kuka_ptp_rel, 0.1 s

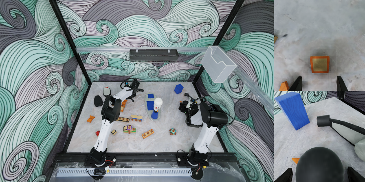R joints -9 115 30 62 1 12, 429 -382 23, 90 -17 -39, -26 -95 -19, 80. L joints -25 137 113 -46 -26 -47, 524 141 42, 48 27 -84, 46 -89 -2, 51. Camera -138 68 869, 66 -1 -75, 0 -100 0

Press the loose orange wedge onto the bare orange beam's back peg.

R: GRIP(80.3)
L: PTP_REL {A1 -0.03, A2 -0.09, A3 -0.28, A4 0.30, A5 0.10, A6 0.11}
L: GRIP(52.0)
